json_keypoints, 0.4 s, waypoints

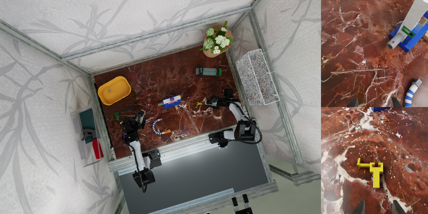R 280 -257 54, 22 68 -70, 96 -29 1, 31. L 318 236 142, 49 -56 -67, -69 -72 10, 35. Camera 285 116 1378, 5 -1 -100, -27 -96 0
{"right": {"points": [254.0, -338.0, 138.6, 255.3, -249.1, 54.1, 304.4, -264.2, 54.6]}, "left": {"points": [259.5, 302.6, 223.3, 298.9, 216.2, 145.1, 336.8, 255.6, 139.8]}}

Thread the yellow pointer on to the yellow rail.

{"right": {"points": [262.3, -303.8, 101.5, 263.1, -215.1, 16.5, 312.9, -230.7, 16.7]}, "left": {"points": [259.5, 302.7, 223.5, 298.6, 215.8, 145.3, 337.4, 256.3, 140.0]}}
